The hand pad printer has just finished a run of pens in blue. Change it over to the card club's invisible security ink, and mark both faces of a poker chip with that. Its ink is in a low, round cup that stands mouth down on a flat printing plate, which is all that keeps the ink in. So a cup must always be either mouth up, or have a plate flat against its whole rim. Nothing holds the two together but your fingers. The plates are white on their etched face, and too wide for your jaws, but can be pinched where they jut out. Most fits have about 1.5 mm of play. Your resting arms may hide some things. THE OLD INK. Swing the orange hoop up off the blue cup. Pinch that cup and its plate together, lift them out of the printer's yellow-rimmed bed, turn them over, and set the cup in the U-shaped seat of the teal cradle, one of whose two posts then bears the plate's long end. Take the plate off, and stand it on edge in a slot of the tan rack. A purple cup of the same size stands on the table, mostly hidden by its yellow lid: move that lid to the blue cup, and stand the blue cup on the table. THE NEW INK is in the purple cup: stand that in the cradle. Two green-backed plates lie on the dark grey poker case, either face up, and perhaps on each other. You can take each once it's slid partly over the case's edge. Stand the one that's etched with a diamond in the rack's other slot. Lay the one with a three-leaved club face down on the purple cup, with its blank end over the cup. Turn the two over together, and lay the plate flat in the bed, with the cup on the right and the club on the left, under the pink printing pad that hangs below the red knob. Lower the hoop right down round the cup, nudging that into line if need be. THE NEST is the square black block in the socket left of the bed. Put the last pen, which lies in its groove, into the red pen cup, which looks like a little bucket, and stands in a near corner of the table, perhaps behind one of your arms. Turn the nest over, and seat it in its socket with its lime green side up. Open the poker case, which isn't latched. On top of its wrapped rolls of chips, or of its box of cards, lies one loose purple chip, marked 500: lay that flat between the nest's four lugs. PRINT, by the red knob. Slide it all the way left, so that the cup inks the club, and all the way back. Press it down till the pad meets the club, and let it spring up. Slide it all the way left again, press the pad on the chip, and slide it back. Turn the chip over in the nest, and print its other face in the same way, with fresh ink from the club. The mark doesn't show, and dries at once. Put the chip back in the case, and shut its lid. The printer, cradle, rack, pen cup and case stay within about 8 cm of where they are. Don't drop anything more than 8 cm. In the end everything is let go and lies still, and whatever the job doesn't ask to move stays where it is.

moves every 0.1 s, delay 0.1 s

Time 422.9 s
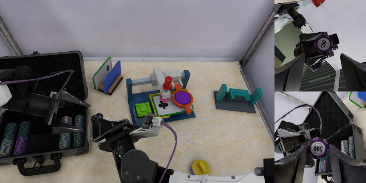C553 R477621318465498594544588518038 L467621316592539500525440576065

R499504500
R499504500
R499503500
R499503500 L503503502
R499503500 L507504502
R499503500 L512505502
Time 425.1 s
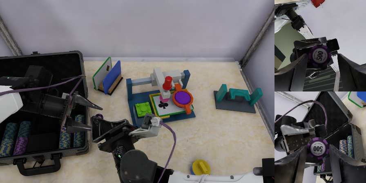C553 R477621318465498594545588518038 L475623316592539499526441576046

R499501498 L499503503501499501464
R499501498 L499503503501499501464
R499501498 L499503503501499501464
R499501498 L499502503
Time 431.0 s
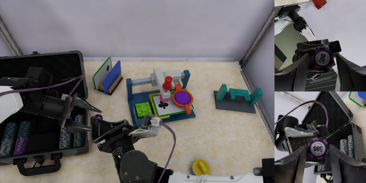C553 R476622318464498593545588519038 L475624316591541499527441576049

hold
L500501501500500500460
L500501501500500500460
L500501501500500500463
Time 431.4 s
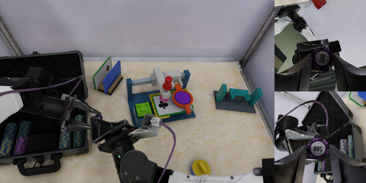C553 R476622318464498593545587519038 L475624316591541499527441576038

L500501501500500500464
L500501501500500500464
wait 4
R500500500500500500522
R500500500500500500522
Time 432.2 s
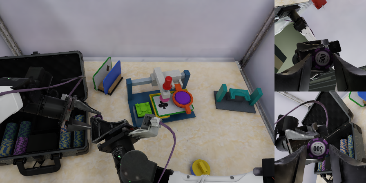C553 R476622318464498593545587519038 L475624316591541499527441576038

R500500500500500500521
hold
hold
hold
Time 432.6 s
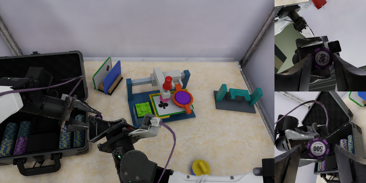C553 R476622318464498593545587519059 L475624316591541499527441576038

hold
R502501492
R505501484
R515501472500500497500 L504503504507503501490
R521497461500500495500 L509505507513506502490
R536490479500501481500 L519510516529514505490
R549486503500502466500 L527513524542520508490
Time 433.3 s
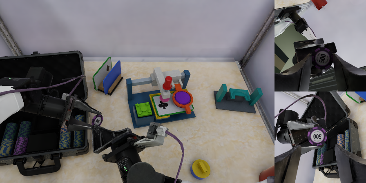C553 R480622310462500593547586519059 L475626317591541499528438573038

R564486533496501449500 L535515531555526510490
R571492550492498437500 L536517535562529511490
R571496556483492432494 L535519537565529511490
R570506552475486429494 L535520539567530511490
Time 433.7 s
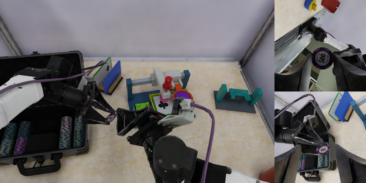C553 R500608321471511595573567515059 L485630324588547495546417532038

R570517545466480433493 L535521540568530510490
R571521542460477438500 L535520542568530509490
R557526527461478452500 L536519544569530509490
R542528512465479465500 L537517546569530508490
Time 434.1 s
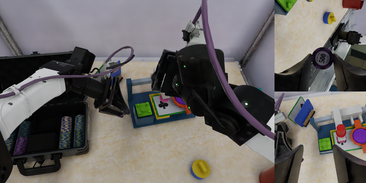C553 R523600343482544588597522509051 L495637332583555498552421469038

R520529493474482478500 L538514548570529508490
R506521487483486487500 L539512550571529507490
R499513490491491493500 L536511548566525506490
R498505497496494497500 L533510546560522505490
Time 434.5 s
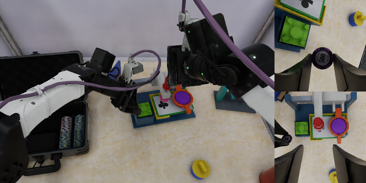C553 R532607344484568572598503519051 L505645340580560505538456418038

R496500502499496499500 L524512538545515503490
R496498505 L515516530532508502490
R495498506 L508517520520503502490
R496499505 L505515515513500502490
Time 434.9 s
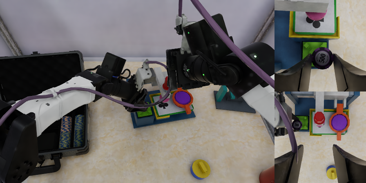C553 R532608342482570569597502523051 L511650348580559513523491403038

R498501504 L506506512510499501490
R499500502 L506499511508498500490
R500498502 L506498509507498500490
R500498501 L505498508506498500490
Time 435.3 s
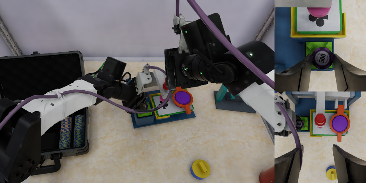C553 R531608343482570569597501523051 L511653350580558515521496402038

R500498501 L505499507505498501490
R500498501 L504499506505498501490
R500498501 L504499505504498501490
R500498501 L504499503503499501490
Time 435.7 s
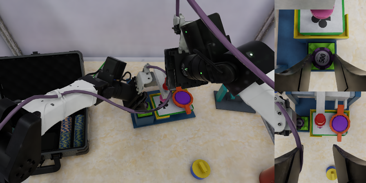C553 R531608343482570569597501523051 L511653351580558517522499403038

R500498501 L502500502
R500498501
hold
hold
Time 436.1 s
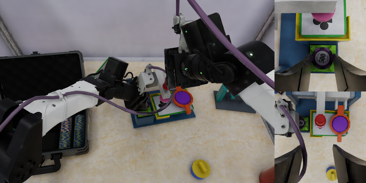C553 R531608343482570569597502523051 L512653352579558519523501403038

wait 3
L500500500
L500501499
L499504499
L499507499
L499509499500501499490
L498511499
L498510499
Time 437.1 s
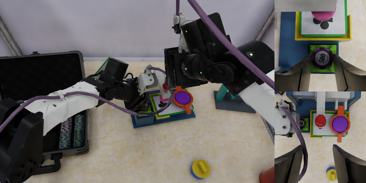C553 R531608344482570569597502523051 L512655352579558519523502403038

L499506499
L500503498
hold
L499501498
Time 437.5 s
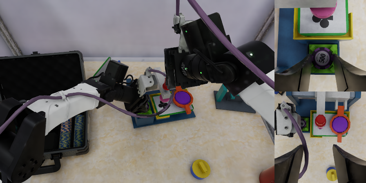C553 R531608344482570569597502523051 L512656352579558519523502403038

L499502498
L498501498
L499501498
hold
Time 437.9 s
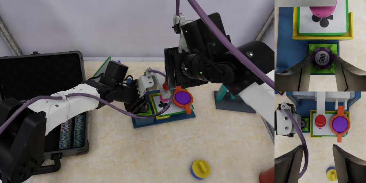C553 R531608344482570569597502523051 L512657351579558519523502403038

L501498498
L501498498
L501498499
L501498500
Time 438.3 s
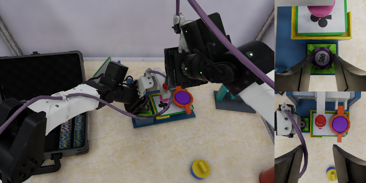C553 R531608344482570569597502523051 L512657351579558518522501402038

L500498500
L500498501
hold
L499499502
L499500502
L498500502
L498500502
L498500502
L498500502
L498500503
L498500503
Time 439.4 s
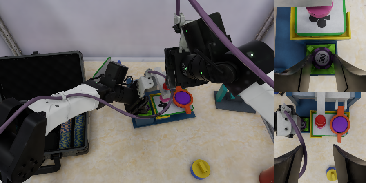C553 R531608343482570569597502523051 L512657351580558518521501402038

L498500502
L499500502
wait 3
L500501501
L500502501
L500504501
L500505501
L500505501
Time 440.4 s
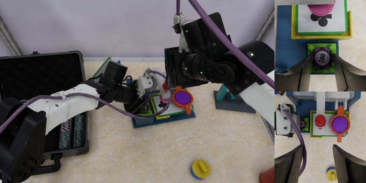C553 R531608343482570569597502523051 L512657351580558518521501402038

L500505501
L500504501
L499504501
L499504500
